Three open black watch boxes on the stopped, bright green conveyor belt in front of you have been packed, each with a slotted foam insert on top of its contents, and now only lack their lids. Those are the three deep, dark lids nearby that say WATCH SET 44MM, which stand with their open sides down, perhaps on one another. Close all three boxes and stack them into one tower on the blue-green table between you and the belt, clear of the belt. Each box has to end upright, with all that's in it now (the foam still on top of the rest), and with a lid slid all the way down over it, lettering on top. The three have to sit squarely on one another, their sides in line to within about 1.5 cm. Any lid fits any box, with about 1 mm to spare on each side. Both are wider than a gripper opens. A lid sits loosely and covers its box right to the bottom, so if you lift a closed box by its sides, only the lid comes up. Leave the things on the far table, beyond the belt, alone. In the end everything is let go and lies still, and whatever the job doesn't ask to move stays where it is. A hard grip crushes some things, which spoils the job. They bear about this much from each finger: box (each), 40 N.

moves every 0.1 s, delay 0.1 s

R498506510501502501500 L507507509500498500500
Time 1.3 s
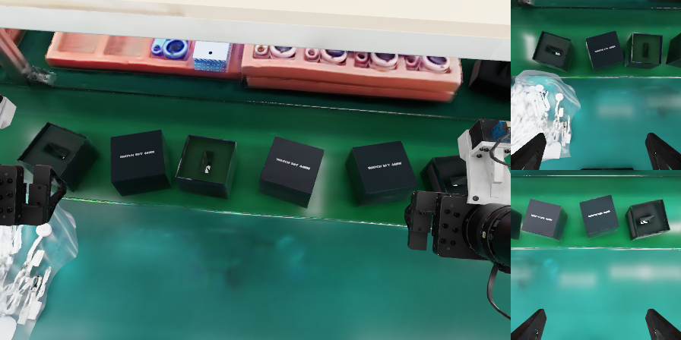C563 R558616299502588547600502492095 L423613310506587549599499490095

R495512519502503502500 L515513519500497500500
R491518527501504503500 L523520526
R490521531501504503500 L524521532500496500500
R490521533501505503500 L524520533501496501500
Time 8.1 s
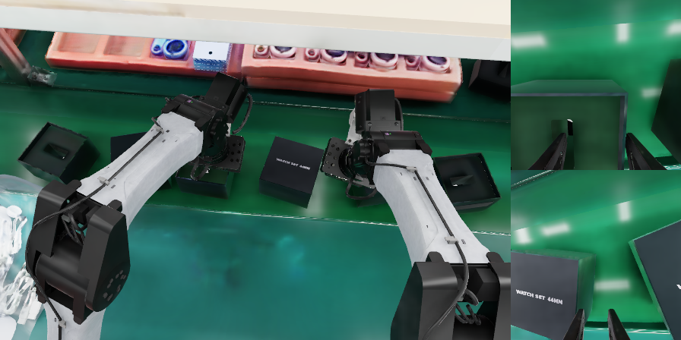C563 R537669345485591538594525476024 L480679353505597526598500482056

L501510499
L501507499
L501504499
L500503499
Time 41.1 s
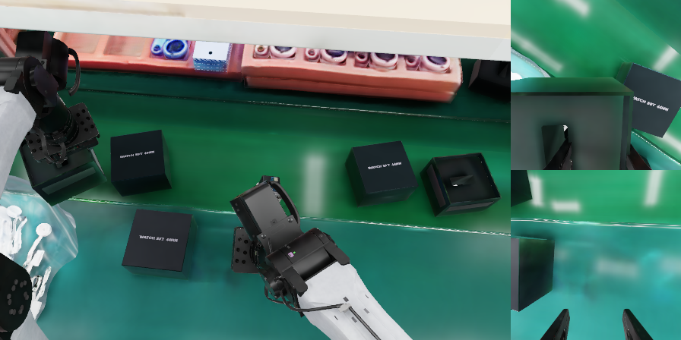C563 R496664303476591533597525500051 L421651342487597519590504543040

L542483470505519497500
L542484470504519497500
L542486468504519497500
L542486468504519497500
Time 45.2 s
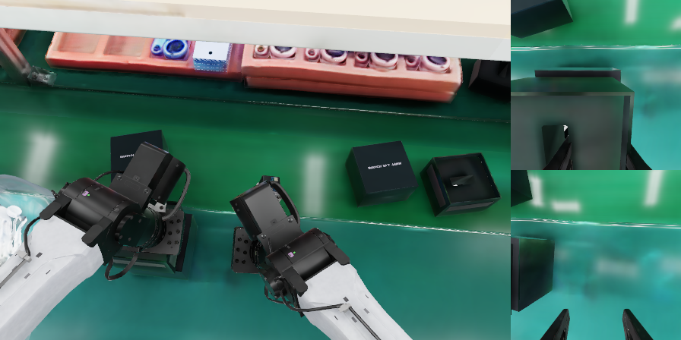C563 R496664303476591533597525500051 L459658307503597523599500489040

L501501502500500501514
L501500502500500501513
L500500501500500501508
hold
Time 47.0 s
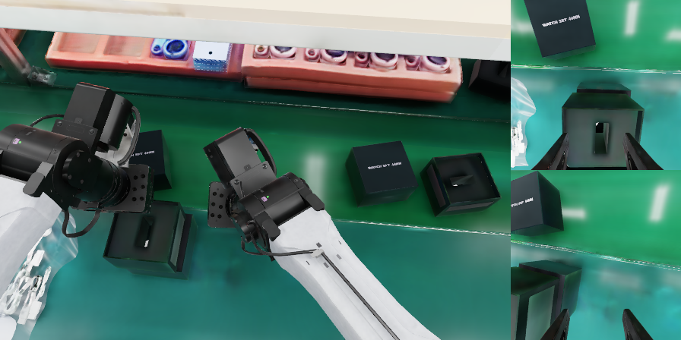C563 R484651321473589538596526507051 L446642320505597525600496495053

R479498532500493497500 L476504530501503493500
R479500531500493497500 L477503533502502492500
R479503532500493497500 L478504534503502492500
R479506532500493497500 L477506534503502492500
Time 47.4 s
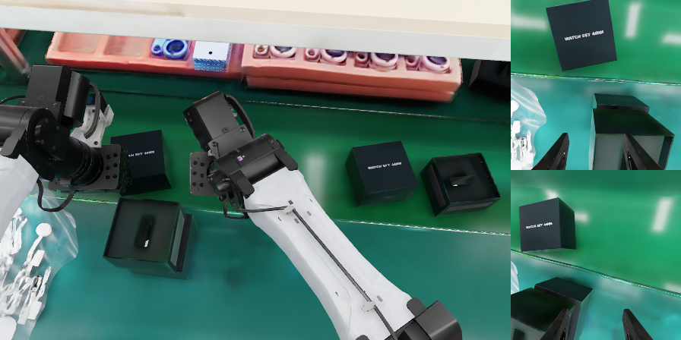C563 R477648333472587540596525513051 L436645329509597524600491499053

R479509531500493497500 L478507533503502492500
R479512532500494498500 L477509533503501492500
R478515532501494498500 L477511533503501492500
R478516533501494498500 L477512533504501492500
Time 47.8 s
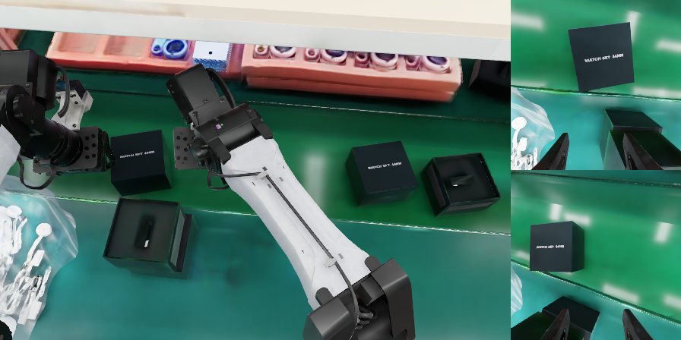C563 R470649345470586542595525518051 L427649339513596525599486503053

R478520532502494499500 L477514532504501493500
R478524532502494500500 L478517531504501493500
R479528531503494500500 L478518531504500493500
R482533527503494500500 L481522527504500493500
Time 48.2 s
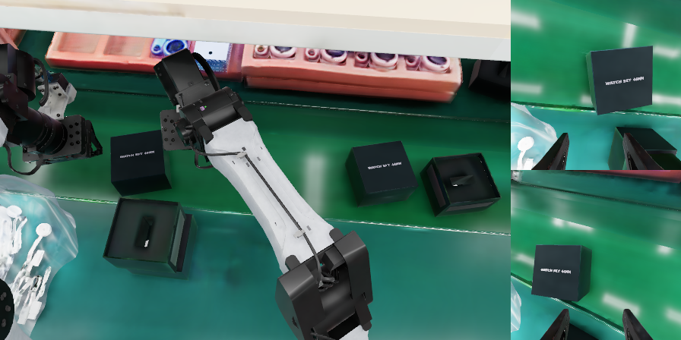C563 R463653356467583545594525523051 L418655347517595526598481507053

R486535520502495499500 L486522523504501494500
R489532516501495500500 L490521518504502495500
R489526515502496501500 L493518516504502495500
R490519513503497501500 L496514512503502495500
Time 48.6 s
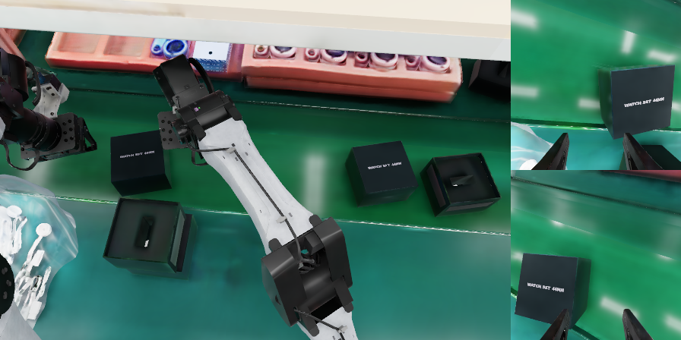C563 R460662361466583544593524526051 L413662353519594528597478509053

R493517510502497500500 L498514508502502496500
R494517507 L500514504501502496500
R495521505 L502515502501502496500
R496523504499498499500 L502517500500502496500
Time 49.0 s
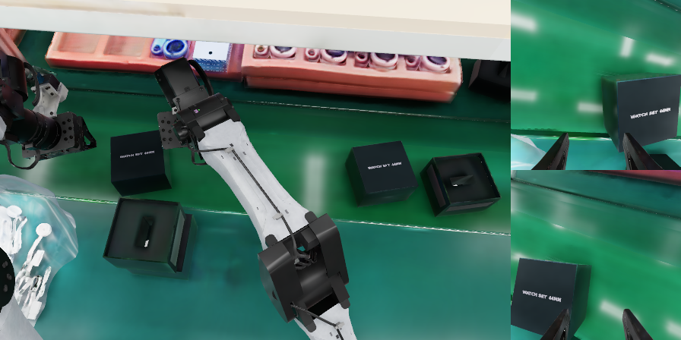C563 R459663363465582545593524528051 L412664355519594530597477509053

R497525502498498498500 L502518500499502496500
R497527501497498498500 L501516500500502496500
R498528501497498498500 L501516500500502496500
R498524501497498498500 L501514499499502496500
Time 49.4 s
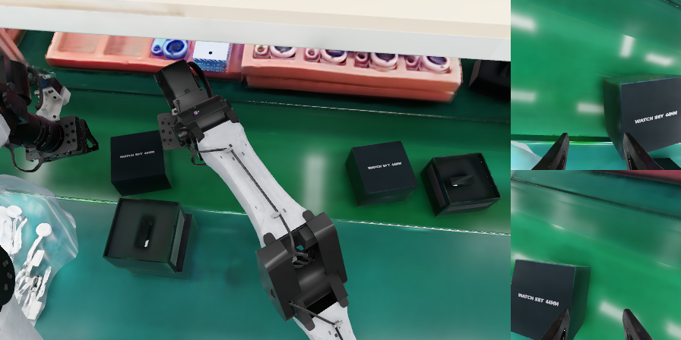C563 R459666363465583545593524528051 L412667355520594529597477509053

R498520501498498499500 L501510500499502496500
R498518501 L502508500500502496500
R498516501 L502507500500502496500
R498516501 L502506500500502497500
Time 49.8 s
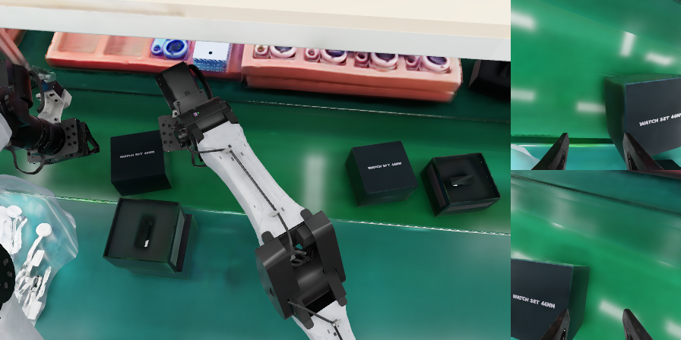C563 R459667363465583544593524528051 L412668355520594529597476510053

R498516500 L502506499500502497500
R499515500 L502506499500502497500
R499512500 L502505498
R500506500 L502504499
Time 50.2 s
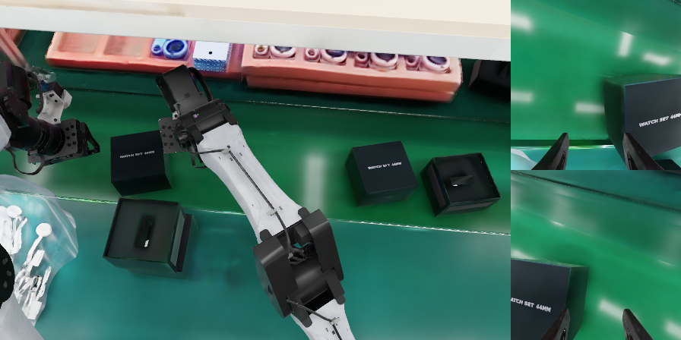C563 R458671363465584543593523529051 L412670355523593529596474509053

L501502499
R500498500
R500498500
R500498500
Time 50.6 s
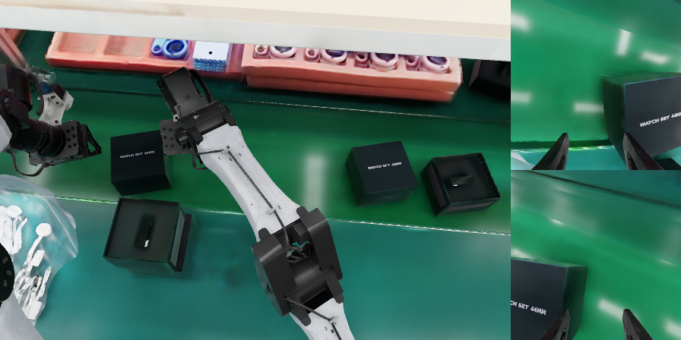C563 R458672363465584542593523529051 L413670355524593529596473508053

R500497500
R500497500
R500497500
R500497500
R500497500
R500497500
R500497500
R500498500
R500498500
R500498500
R500498500
R500498500
R498507504503500501500 L498513504503499501500
R496518508507499503500 L497527509506498502500
R497532506505499502500 L498537507504498501500
R498531505504500502500 L498537508504498501500
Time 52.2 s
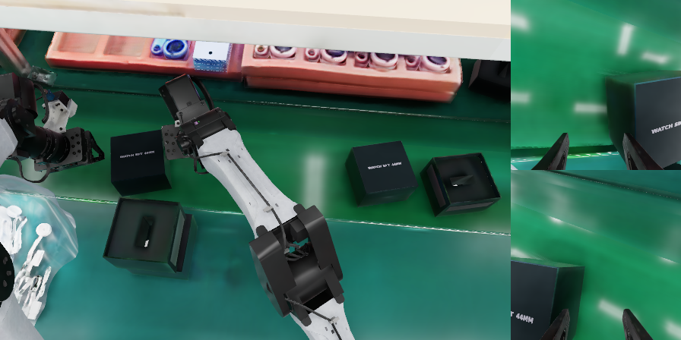C563 R459682362466585541593523529051 L413678353524593529596473508053

R495508509506500503500 L497524510504498501500
R494504508506500502500 L499517507502498501500
R495507504503500501500 L501510506
R494508500 L505506505500498500500
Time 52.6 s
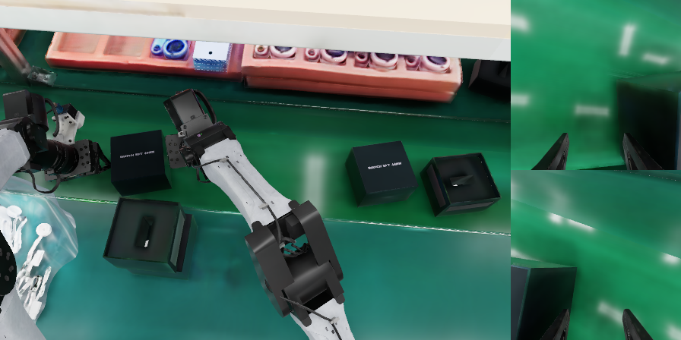C563 R458684364464582544592524530051 L413685354523592531596473508053

R493507498 L509505502
R486504494499498501500 L514498502499500498500
R478501491499496503500 L519492503499502496500
R466497486499493505500 L526489504500503494500
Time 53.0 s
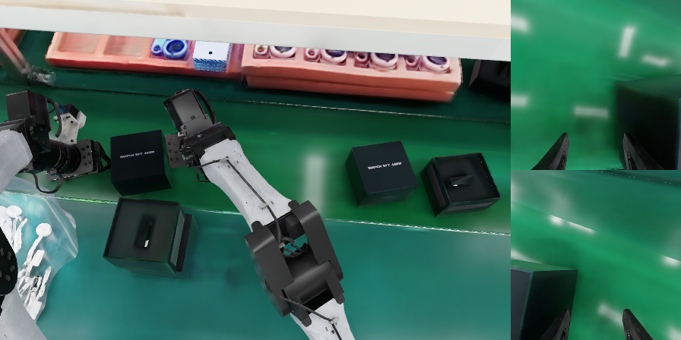C563 R457683364464582545592524531051 L415685354524592531596473508053

R457497480499491508500 L531487504501504491500
R457500477498490508500 L533486504501505490500
R451500472498488509500 L538486503501507489500
R452487473498488509500 L537477502501507489500
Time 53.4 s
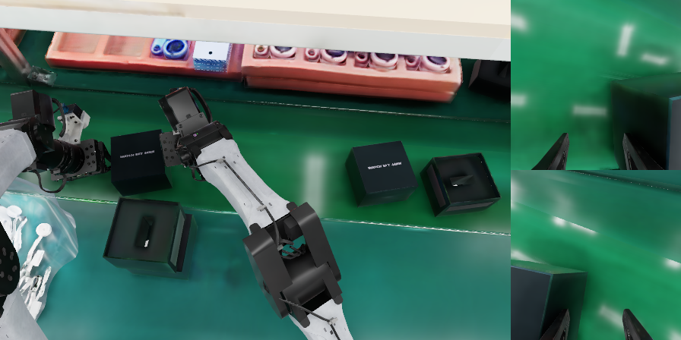C563 R455682364463581545592524532051 L416685354524592530596472508052

R453473473498489509500 L537468502500506490500
R453461474499489509500 L536457503501506490500
R452453475500489510500 L536447505503506490500
R453462475500489510500 L536450504504507490500
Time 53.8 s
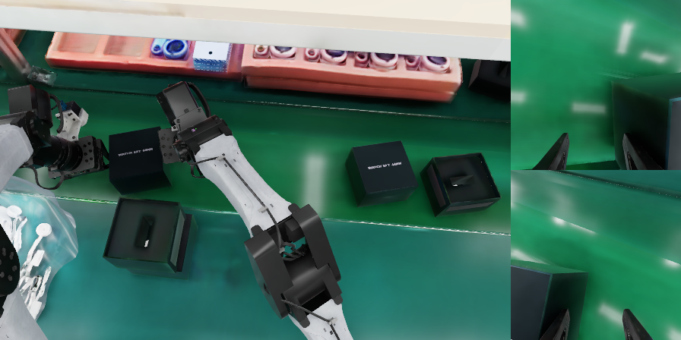C563 R455676364463582544592524532051 L416680354525593528596472509052

R453471474499489510500 L536457503504507491500
R453479473498488509500 L536465502503507490500
R453483473498488509500 L537467502503507490500
R452483475498489510500 L536466504505507490500
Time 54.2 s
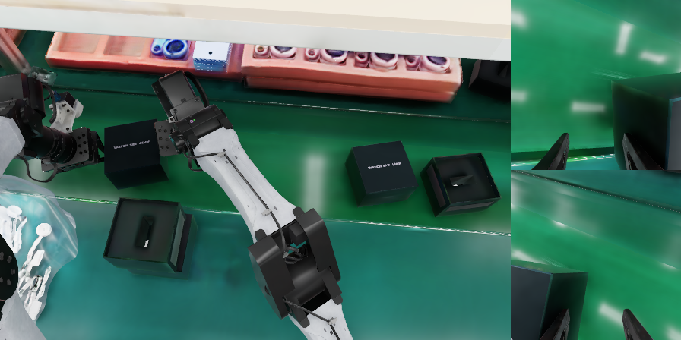C563 R455671364463582544592524532051 L416675354525593528595472509052

R452486475499489510500 L535467505505506491500
R452489476499489510500 L535470505505506491500
R452491476499489510500 L535472505505507491500
R452491476499489510500 L535473506505507491500
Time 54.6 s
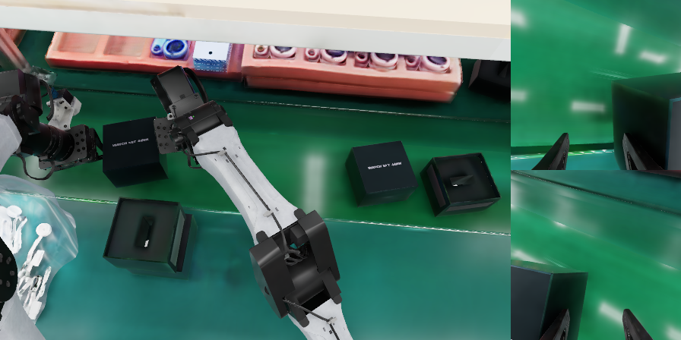C563 R455669364463582544592524532051 L416673354525593528595472509052

R452492476499489510500 L535473506505507491500
R452492476499489510500 L535473506505507491500
R452493476499489510500 L535474506505507491500
R452493476499488510500 L535474506505507491500
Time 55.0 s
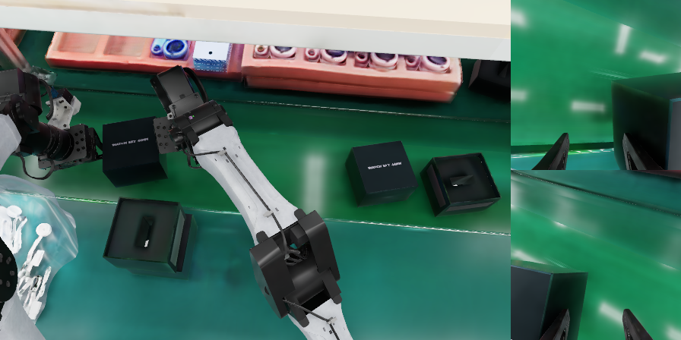C563 R455669364463582544592524532051 L416673354525593528595472509052

R452493476499489510500 L535475506505507491500
R452493476499489510500 L535475506505507491500
R453476479505489509500 L537459511512509488500
R454459483511490508500 L538443517519512485500
R456437483518493506500 L539422518526514484500
R455439482517492507500 L539425517525514485500
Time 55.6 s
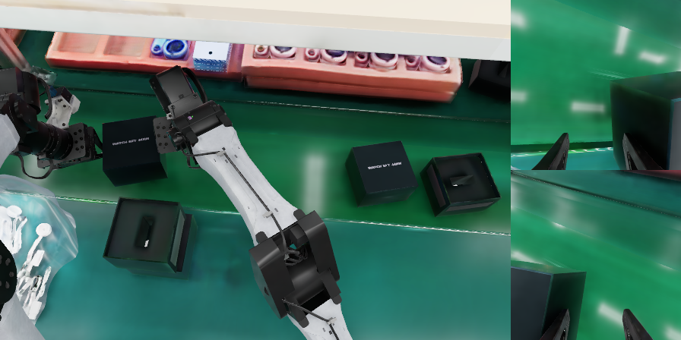C563 R455667364465581548593521531051 L416669355526591531595470507052

R455448482514491508500 L540436514521513486500
R458445482515492507500 L542430514523515485500
R462441475517495506500 L544427504523517484500
R461447473515494506500 L544433502521516485500
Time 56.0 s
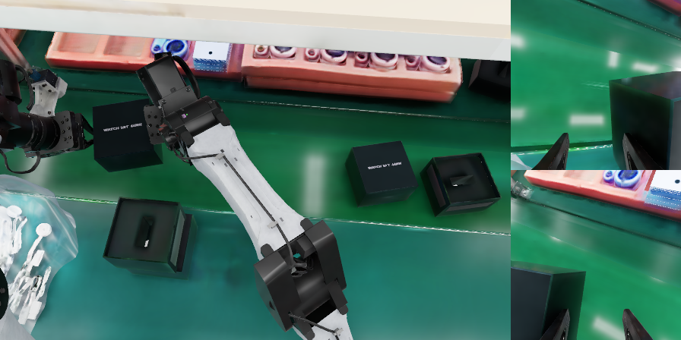C563 R456652364470573561594514530051 L416657357530585543594467499052

R460455476512492507500 L543440501518515486500
R462450474513493507500 L545438495518516485500
R467452461512496506500 L548438479516518484500
R467458462510495506500 L547444479514517484500
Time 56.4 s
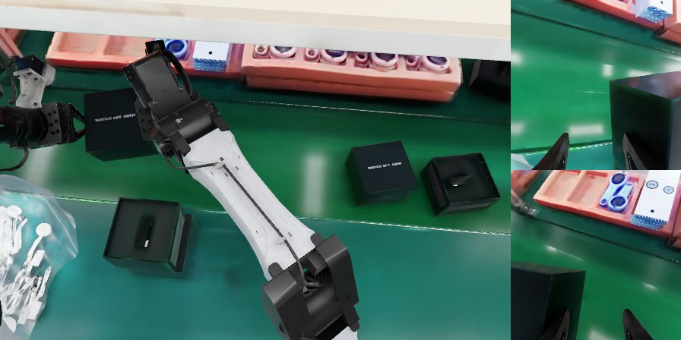C563 R457642361473568568595509529051 L416649356533581550594466493052

R471449454511497507500 L549435467514518484500
R468462466509496509500 L547445477513517484500
R473474459504496507500 L548454469509517485500
R475481455501497505500 L548457465507517485500
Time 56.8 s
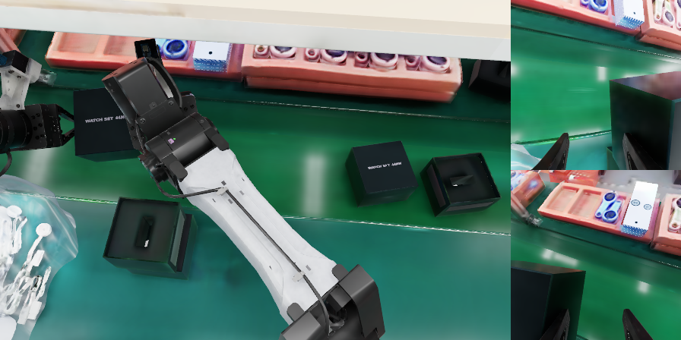C563 R458630353477562575597506525051 L418638350536575555593465487052

R479485448499498504500 L548457457506518485500
R478487455499497505500 L547459464506517485500
R480490453497497505500 L548460460505517484500
R482494451495498505500 L548464456502517484500
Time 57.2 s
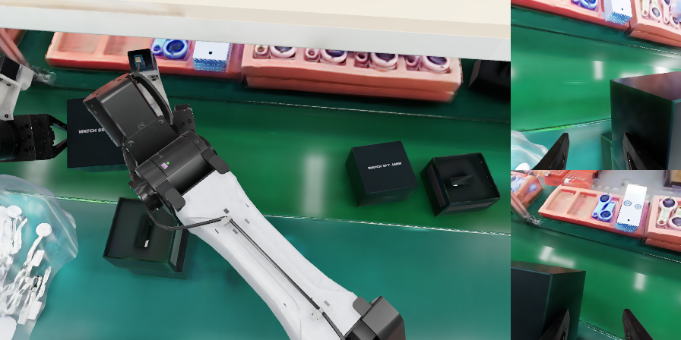C563 R460624341482562576598504520051 L420632340540575553592464483052

R484497444493499505500 L548467447500517484500
R482498454494498505500 L546468456501515484500
R482500453493498506500 L546470454500514484500
R482502451492499506500 L545474452498514484500
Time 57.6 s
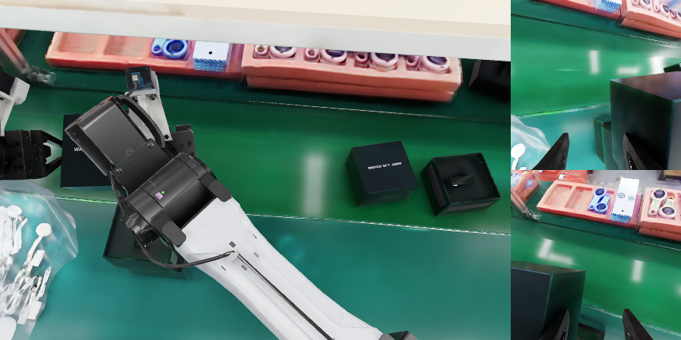C563 R462621330485565574599504516051 L422629330542576549591463480052

R483504446491499506500 L545477446496514484500
R482506446491499507500 L544481446496513484500
R482509451491499508500 L543485450496512484500
R480511457492498508500 L541488456496511484500
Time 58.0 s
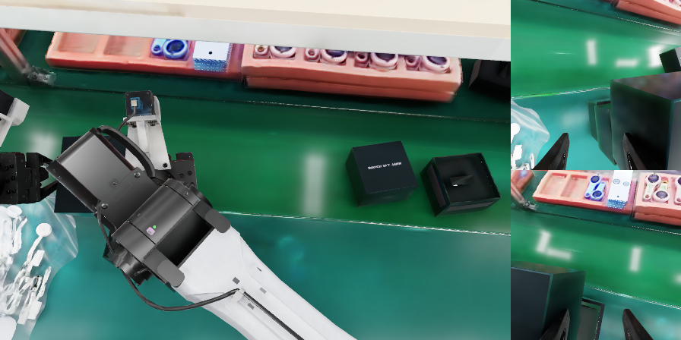C563 R464621318488570571599504512051 L424630319543579543590462480052

R478510464493498508500 L538488463497510485500
R477508470494497509500 L536486469498509485500
R474509476495496510500 L535487475500508485500
R472510480495495511500 L533489479500507486500
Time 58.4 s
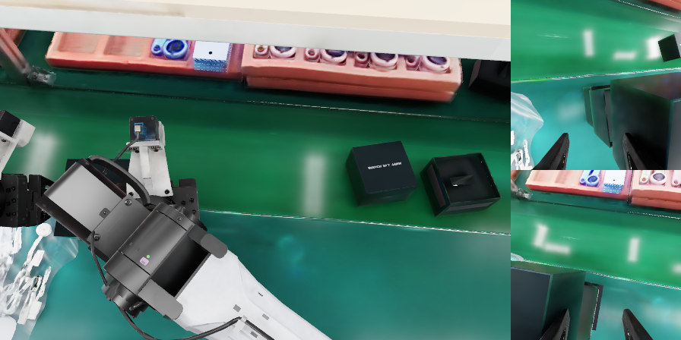C563 R465623311491573568600505509051 L425632313545581538589460479052

R470510482495494511500 L532490482501506486500
R468509484496494512500 L531489485501506487500
R466508483496494513500 L530489486502506487500
R464507483496493514500 L529488486502506487500
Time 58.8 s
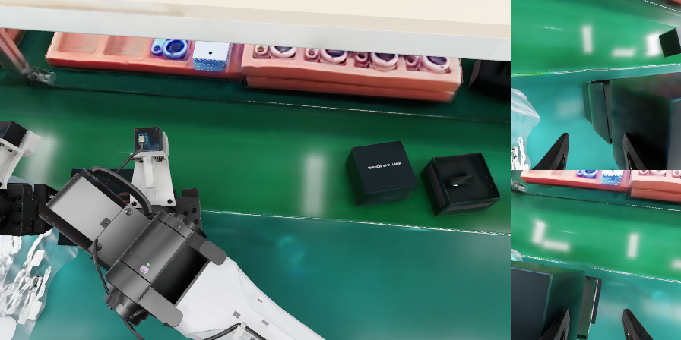C563 R466626309492575566600504507051 L426636311546581536589459479052

R463505485497493514500 L528487488503506488500
R463503486497493514500 L528484489503506488500
R463500487498493514500 L528481490503505488500
R463499488498492514500 L528481490503505488500
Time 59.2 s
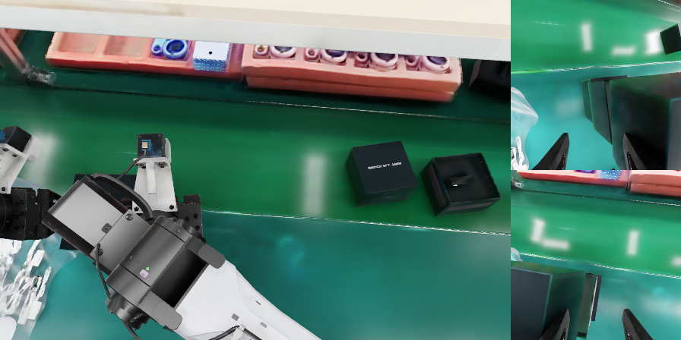C563 R466627308492576565600505507051 L426637311546581535589459479052

R463499488498492513500 L528481490503505488500
R463499488498492513500 L528481490503505487500
R463499488498492513500 L528481490503505487500
R463499488498492513500 L528481490503505487500
R463499488498492513500 L528481490503505487500
R469508486498494510500 L532488489502506484500
R475516484497497506500 L535496488502507481500
R473519487497495508500 L536502489501506482500
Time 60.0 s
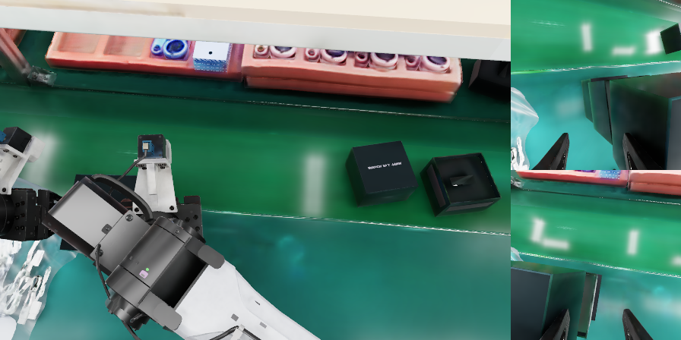C563 R466629307493577564600504506051 L427639310547582534588458479052

R470516493498493512500 L536501493501505484500
R472509499499493514500 L535490501503505487500
R474502503499493516500 L536482508504505489500
R474501505497492520500 L537481504498505493500
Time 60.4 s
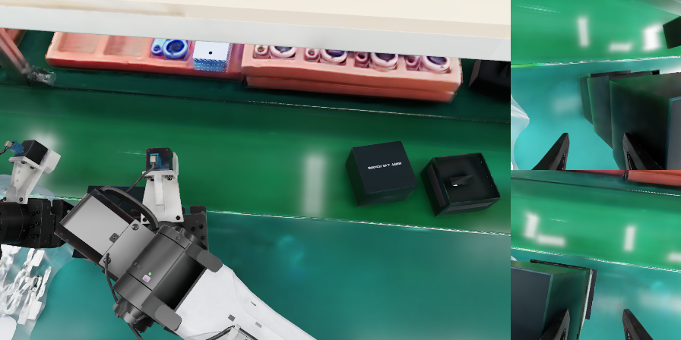C563 R470635308495578563600503504051 L430645311548581532587457477052

R473505506494490524500 L537484499491504496500
R471507505493489527500 L535486497488504499500
R468506504493489527500 L533489495487503499500
R464502501495488524500 L529490492489503497500
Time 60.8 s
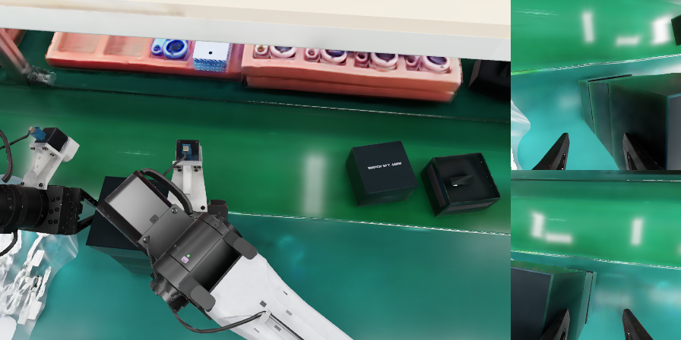C563 R474639311487581557599514502051 L433645314541588526591464478052

R461498499498489521500 L527492490491502494500
R460495498500489520500 L526494490493502492500
R461494497501490519500 L527495490495502491500
R462492497501490519500 L528496491495503490500
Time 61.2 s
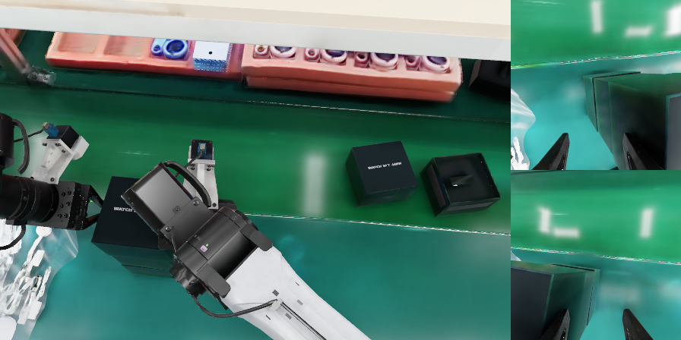C563 R474643311482583553598520502051 L433646314535591522593469480052

R462492497501491518500 L529498492496503490500
R463491497502491517500 L529498491495503489500
R462489497502491517500 L529497491496504489500
R462486497503491517500 L528494492496504488500
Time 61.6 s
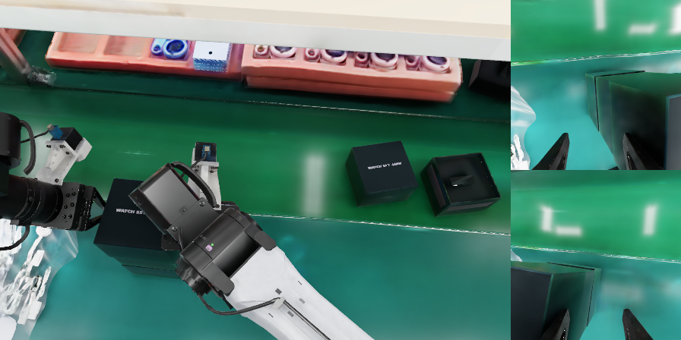C563 R474645311481583552598521502051 L433648314533592520594470482052

R462485497503491517500 L529493491497504488500
R462484497503491516500 L529493491497504487500
R462484497503491516500 L529492491497504487500
R463484497503491516500 L529492491497504487500
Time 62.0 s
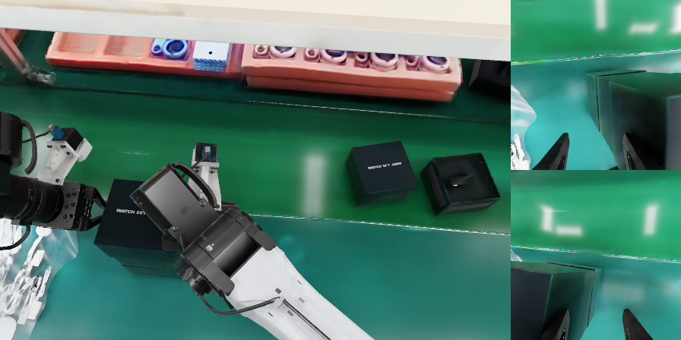C563 R474645311481583552598521502051 L433648314533592520594470482052

R463484497503491516500 L529492491497504487500
R463484497503491516500 L529492491497504487500
R460496499503490516500 L528503494498504488500
R457508501503490517500 L528513497499504488500
R458517501503490516500 L528523496498504488500
R458518501503490517500 L528525496498504488500
R460514501503490515500 L527519496498503489500
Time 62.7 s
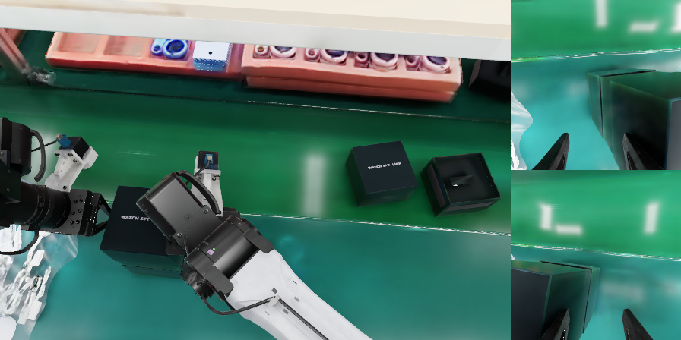C563 R474653311480584551598521502051 L433656313533592519594470482052

R462510501502491514500 L526514496498503489500
R476507501501494509500 L516506499500502494500
R490508499500496503500 L508501502501501498500
R492506499500497503500 L506498502
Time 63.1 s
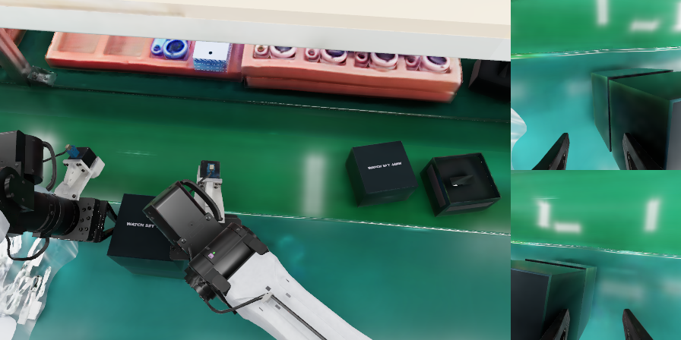C563 R474658311480584550598521503051 L433661313533593518594470483052

R499503500500498501491 L500499502501501499495
R506501501500500500491 L493500502500501500495
R511498500500500499494 L491497502500501500492
R514496498 L490493502500501499495
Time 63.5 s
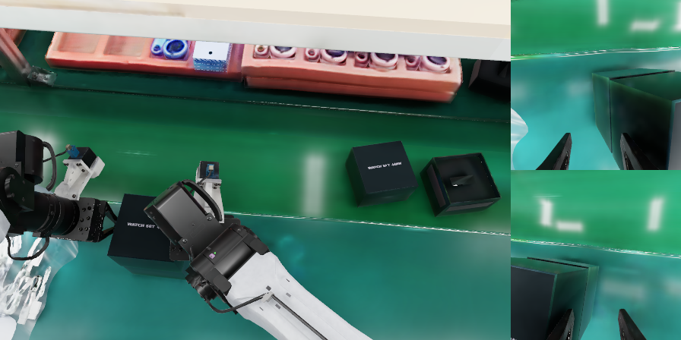C563 R474659311479585549597522503043 L431662313533593518594470483045

R514484496500501498500 L494488502
R512472495 L498486502
R523473500500505498500 L502487501
R535476506501509498500 L503488500
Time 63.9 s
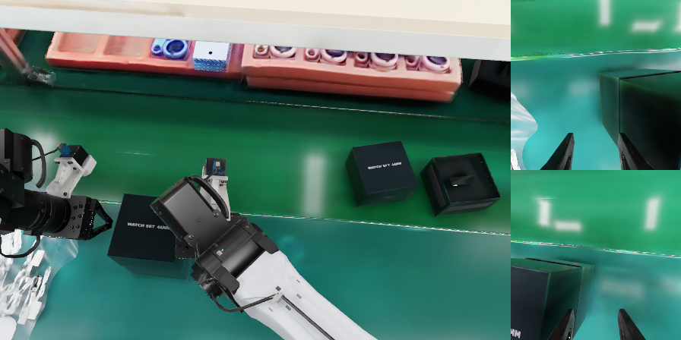C563 R476653311480585549597522502043 L429661314532593518594471483043

R544486506500511497500 L503489500
R548493505500513497500 L502488500
R549498504499513496500 L502488500
R550502504499514495500 L501488499
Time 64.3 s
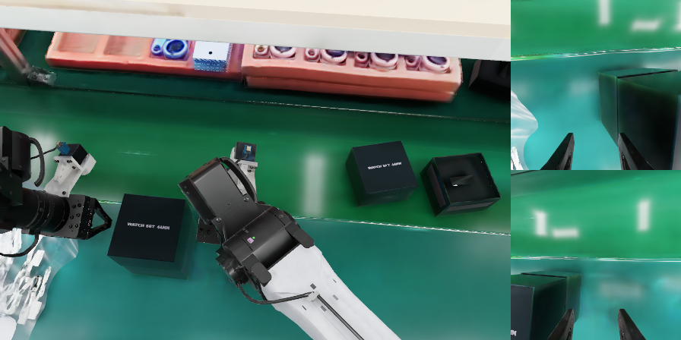C563 R489649314485584552597522491043 L429660314532593518594471483043

R551503504499515495500 L500487500
R551504504499516495500 L500487499
R551504503499516495500 L500487500
R551504503499517495500 L499487499
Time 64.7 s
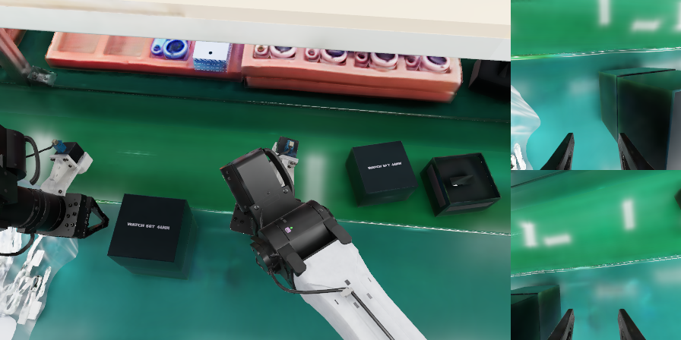C563 R504650317495585552595520476043 L428658314532593518594471483043

R552505503498518495500 L499487499
R551505503498518495500 L499487499
R551505502498518495500 L499487499
R550506502498518495500 L498487499
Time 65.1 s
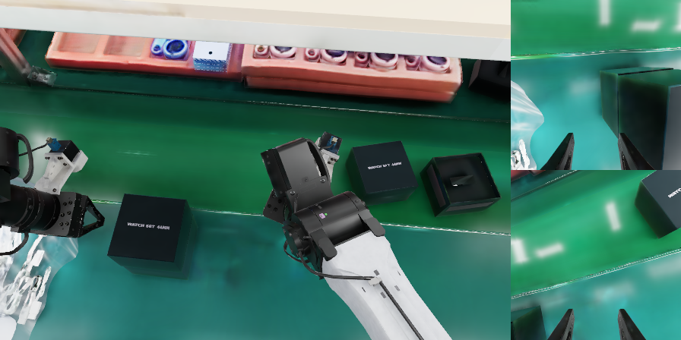C563 R521651321507586550589517458043 L427656313532593518594471483043

R548506501497517495500 L498488499
R549507501497518495500 L498488499
R549509502496518495500 L498488499
R546509503496518495500 L498487499
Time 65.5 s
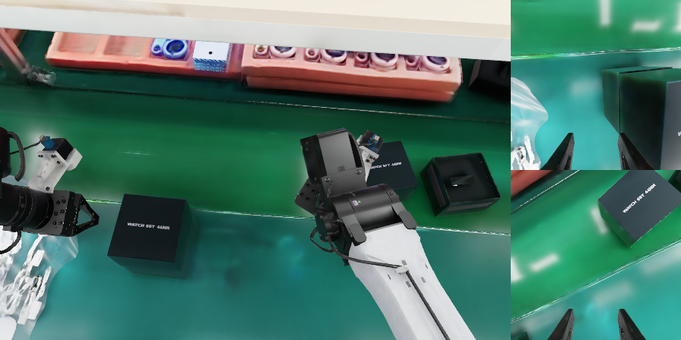C563 R535652322517587547581515443043 L425654313532593519594471483043

R546509504496518495504 L498487499
R546506505497518495500 L498488498
R545504505497517495500 L499488498
R546505505496518495500 L499489498500502498504
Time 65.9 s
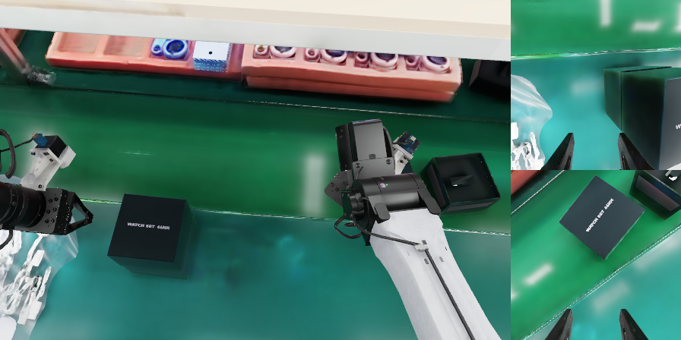C563 R547654324525588541571512431046 L423653313532593519594471483043

R547506504496518496500 L499488499
R546506503496518496500 L499489499
R546507502496518496500 L499489499
R546507503495518496500 L499489499
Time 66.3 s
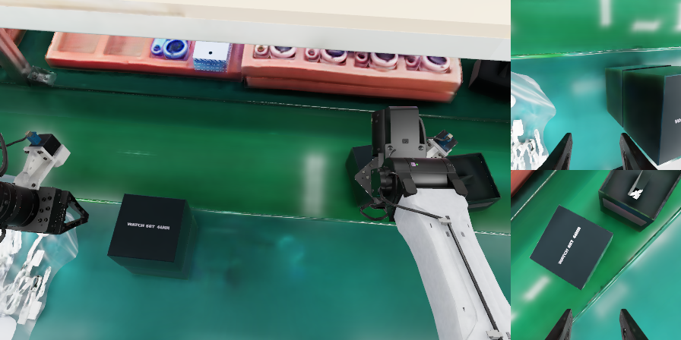C563 R561656327532588534558509419046 L422652313532593519594471482046

R545508503495517496500 L499489499
R547508502495517496506 L499489499
R546509500494517496506 L500489499
R546508500494517497500 L500489499
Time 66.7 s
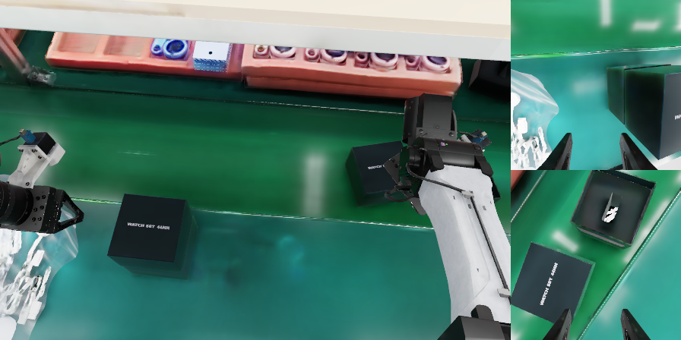C563 R575658329538589526544507411051 L420650313532593518594471482046

R546510501494517497500 L500489499500501498505
R545511500494516497500 L500490499500500498505
R544511499494516497500 L501490499
R541512499494514497500 L501490499
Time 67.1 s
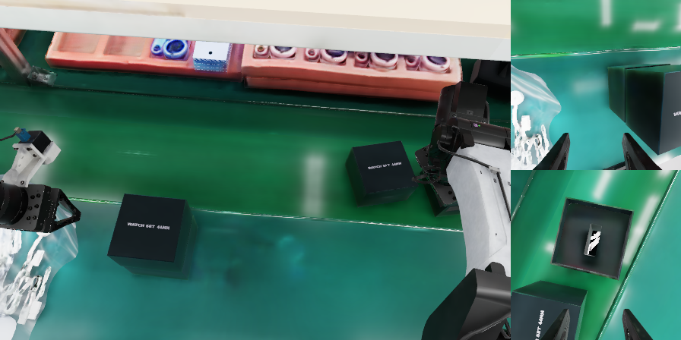C563 R590661332542589518530505405051 L419649313532593519594471483051

R537511498494513498500 L501490500
R531511497494511498500 L501491500
R525510496494509498500 L502492499
R519509495495508498500 L502492499
